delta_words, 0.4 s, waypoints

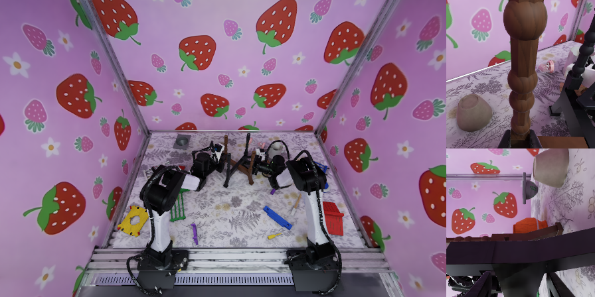R 108 802 578, -92 1 38, 0 100 0, 50. L 1 763 585, 60 23 76, 78 0 -62, 16. Camera 882, -1 77 64, 100 1 0

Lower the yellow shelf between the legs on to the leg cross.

R right 0 tipaway 0 open 1 L left 1 away 1 open 18
